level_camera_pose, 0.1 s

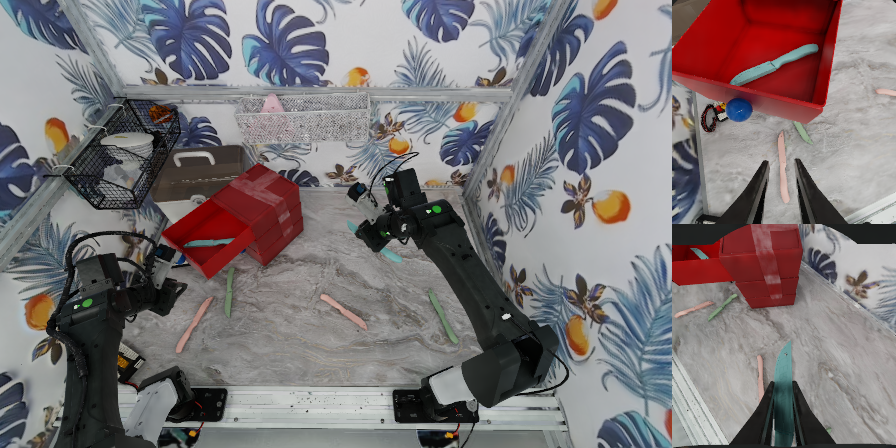R 64 589 449, -48 76 44, 67 0 74, 18. L -387 677 351, 22 73 64, 93 5 -37, 30. Camera 872, 0 78 63, 100 0 0
R516647362452576544567500574018 L403669338522573564593505463030

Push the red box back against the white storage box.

R516647362452576544567500574000 L409655342536571560585501448030
